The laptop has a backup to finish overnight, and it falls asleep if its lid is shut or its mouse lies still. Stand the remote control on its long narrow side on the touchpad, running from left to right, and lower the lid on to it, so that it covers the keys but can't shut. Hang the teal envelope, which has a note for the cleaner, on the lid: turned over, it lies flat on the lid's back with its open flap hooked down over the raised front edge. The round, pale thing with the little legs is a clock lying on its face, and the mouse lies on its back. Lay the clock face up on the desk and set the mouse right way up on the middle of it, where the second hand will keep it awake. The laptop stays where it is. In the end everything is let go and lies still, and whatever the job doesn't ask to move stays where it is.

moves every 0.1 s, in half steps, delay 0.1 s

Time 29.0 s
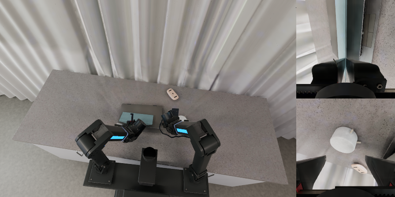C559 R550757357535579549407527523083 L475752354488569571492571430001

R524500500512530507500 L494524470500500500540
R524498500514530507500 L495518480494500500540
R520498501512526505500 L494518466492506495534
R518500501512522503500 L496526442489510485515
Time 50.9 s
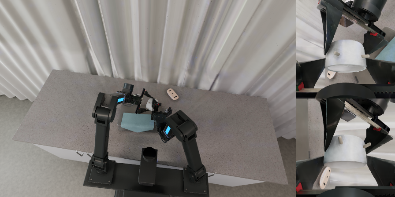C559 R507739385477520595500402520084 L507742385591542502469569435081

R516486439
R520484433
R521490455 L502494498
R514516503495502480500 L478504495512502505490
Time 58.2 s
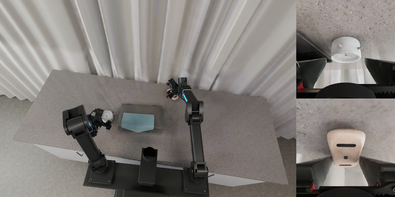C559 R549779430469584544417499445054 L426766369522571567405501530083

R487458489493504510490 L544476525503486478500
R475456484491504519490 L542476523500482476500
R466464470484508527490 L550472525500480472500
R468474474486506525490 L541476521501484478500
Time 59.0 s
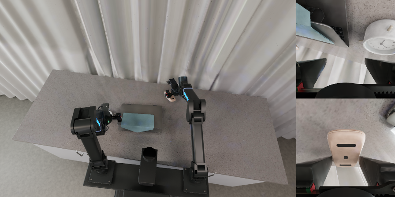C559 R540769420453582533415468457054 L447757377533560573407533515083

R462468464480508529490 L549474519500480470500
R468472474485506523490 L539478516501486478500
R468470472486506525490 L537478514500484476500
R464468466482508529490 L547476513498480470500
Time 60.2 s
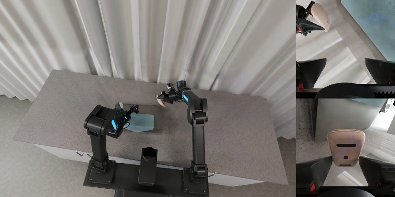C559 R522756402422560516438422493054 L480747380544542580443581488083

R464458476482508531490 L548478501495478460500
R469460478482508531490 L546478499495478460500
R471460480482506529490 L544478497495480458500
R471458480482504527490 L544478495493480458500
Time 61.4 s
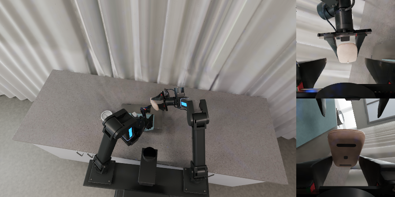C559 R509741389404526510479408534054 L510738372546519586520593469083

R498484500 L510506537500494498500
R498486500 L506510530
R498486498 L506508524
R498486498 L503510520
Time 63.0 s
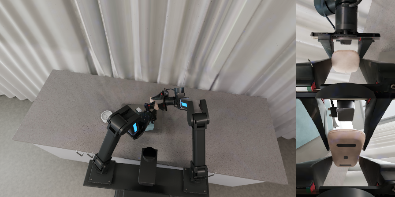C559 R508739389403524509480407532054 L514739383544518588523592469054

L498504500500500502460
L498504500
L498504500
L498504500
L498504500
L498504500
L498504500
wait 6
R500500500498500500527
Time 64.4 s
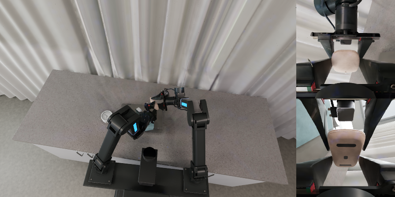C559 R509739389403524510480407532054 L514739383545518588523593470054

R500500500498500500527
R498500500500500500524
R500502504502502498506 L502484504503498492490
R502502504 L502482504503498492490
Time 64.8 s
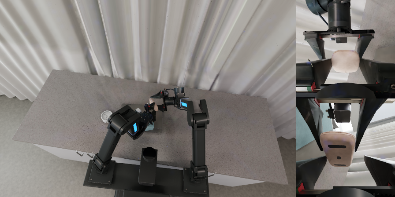C559 R508739389403523509481407533080 L513742382544521587519593468054

R502504504 L504484502503498492490
R502506504 L502488502
R524500500 L502490502
R544492497 L502496500
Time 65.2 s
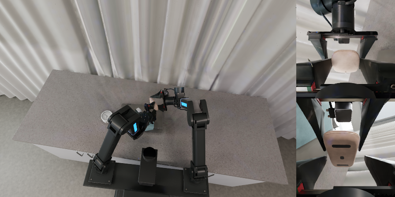C559 R509739389403524509480408533080 L514740383544519588522593469054

R566484494
R573478489
R551484487
R525484488504498498500 L474510500493500516490
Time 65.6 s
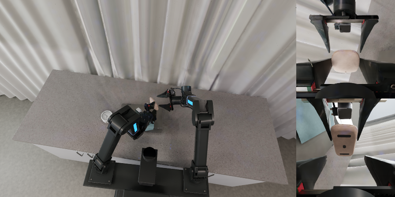C559 R520737389404525511480408533080 L514740383544518588522593470054

R507478490508500493500 L446522501488498533490
R504472494509502491500 L428534499483500543490
R508478495507504492500 L425544493481500547490
R510482495507504492500 L427544487481502547490
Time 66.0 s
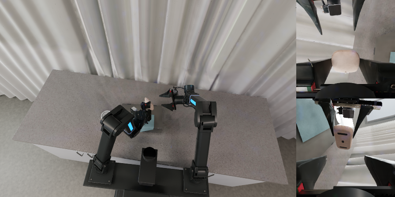C559 R522732387405528513476407529080 L502742383537533587504593463054

R510482495507504492500 L427544485479504545490
R508488497506504494500 L451532489486504531490
R508490497506504494500 L451530489486504531490
R508488497506504494500 L439532486482504535490
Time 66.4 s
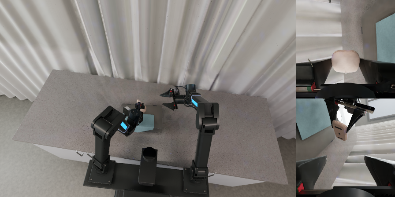C559 R523729386406532516473407526080 L492747381530548583485588455054

R506488500506502496500 L451526489486502529490
R506488500506502496500 L447530487484502531490
R508488497506504494500 L437530486482504535490
R508490497506504494500 L449522489486502529490
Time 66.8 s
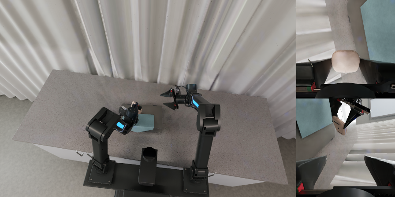C559 R524727385408534518470407523080 L481750380520559578469579447054

R506488500506504496500 L447524487484504531490
R508490497504504494500 L437524488482504535490
R506490498504502496500 L449516493488502527490
R506490498504502496500 L445518491486502531490
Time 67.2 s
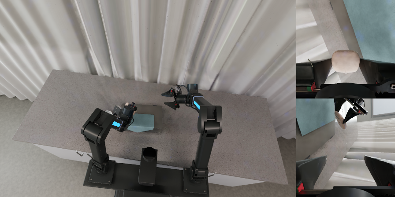C559 R525725385409536521468407521080 L472753379511568573458570442054

R508492495504504494500 L435518492484502535490
R508486495506504494500 L415520491481500543490
R508484497508504493500 L413522488479502545490
R508486497506504494500 L415520487477502546490
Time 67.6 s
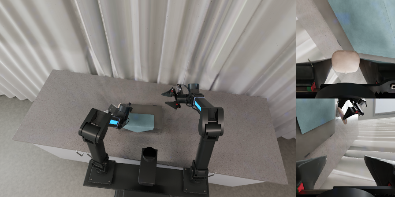C559 R525722384411538524466408519080 L460756378496575566445554436054

R508488497506504494500 L415520487477502546490
R508488497506504494500 L415520485477502546490
R508490497506504494500 L415520481477502546490
R508490497506504496500 L419520481477502544490
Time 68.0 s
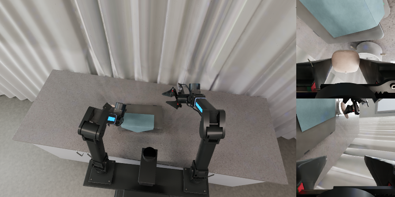C559 R526720383413541527463409517080 L444759376475579556433527431054

R506490498506502496500 L421520481477500542490
R506490498506502496500 L437530484480500535490
R506490498506502496500 L451540485484500527490
R506492498504504496500 L471534492489502515490
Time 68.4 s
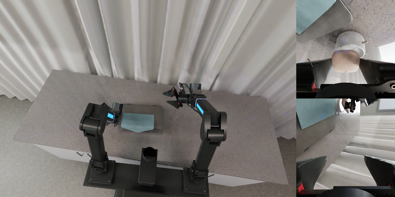C559 R527718383414541529461409514080 L434763374460579547429506430054

R506492500504504496500 L486522497497500508490
R506492500504504496500 L492510499
R506492498504502496500 L494504498
R504492498 L494500496498500504527
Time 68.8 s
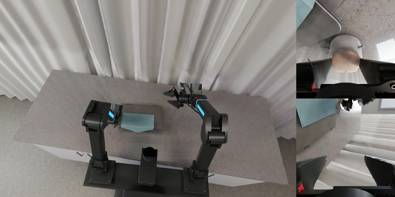C559 R528716382415543532459410513080 L432767374458578546429502430054

R504494498504502496500 L494502494496500504527
R504496498 L494502494498498504523
R504496500 L496502494498498502505
R504496500504502498500 L507486484
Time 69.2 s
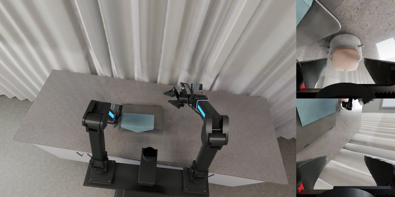C559 R528715382416544533458410512080 L431767374457578546429501430079

R504496498 L518468475
R504496500 L526454468
R504496502 L526454466
R504498502502502498500 L522462467
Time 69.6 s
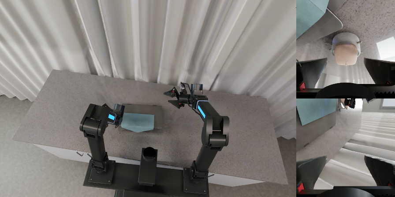C559 R528715381417544534457410511080 L436759370457577547428502431079

R502498500 L511466477
R502498500 L501470486
L498472494
L498476496
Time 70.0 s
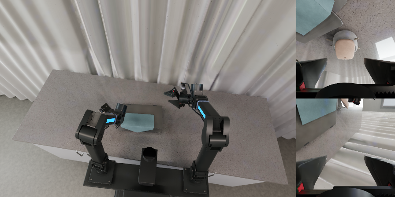C559 R528715381417544535457410511080 L437753367456578546428501430079

L498480498
L498482498
L500484498
L500484498
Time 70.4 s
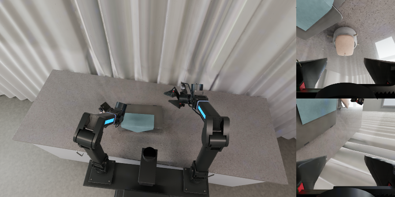C559 R528715382417544535457410511080 L437750367456578545428501430079

L500484498
L498490498
L498496498
L500498500
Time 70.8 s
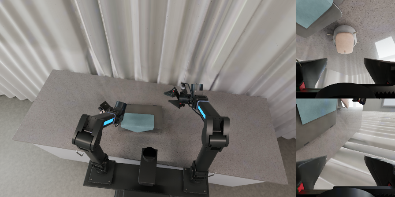C559 R528715381417544535457410511080 L437748367456578545428501430079

hold
hold
hold
hold
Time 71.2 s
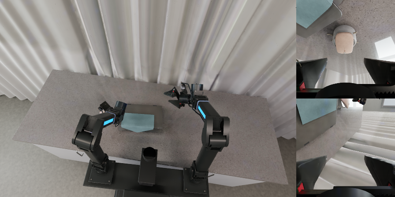C559 R528715381417544535457410511080 L437748367456578545429500430079

hold
hold
hold
hold
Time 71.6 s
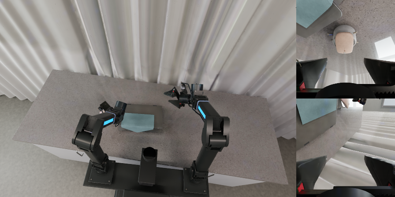C559 R528715381417544535457410511080 L437748367456578545429500430079

hold
hold
hold
hold
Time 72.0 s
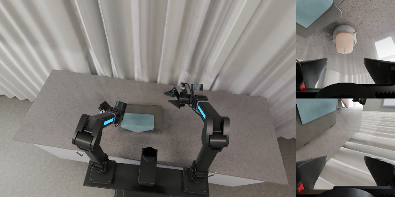C559 R528715381417544535457410511080 L437748367456578545429500430079

done
